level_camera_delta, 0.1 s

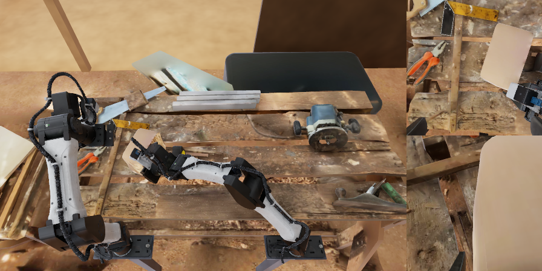R -255 917 459, -71 66 25, 35 2 94, 24. L -355 679 459, 0 88 48, 100 -1 3, 94. Camera 990, -1 83 56, 100 2 0

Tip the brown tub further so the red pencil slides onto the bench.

R496488501502500504501 L500500500
